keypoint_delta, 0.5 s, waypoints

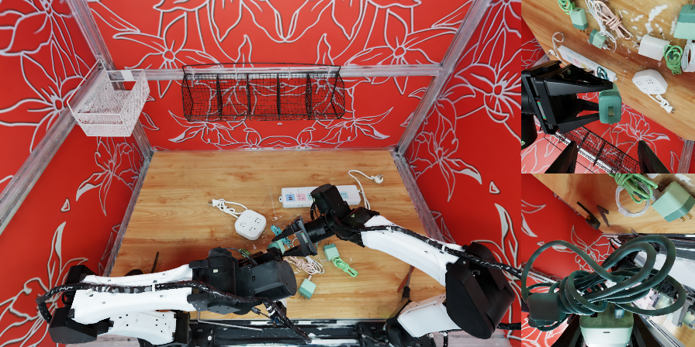R 44 685 321, -88 41 -22, 43 54 -73, 41. L 12 630 268, 31 66 69, -86 50 -10, 55. Camera 880, -1 76 65, 100 1 0

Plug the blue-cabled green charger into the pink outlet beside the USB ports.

R500500500518522470482478530 L512544537504499503509490501
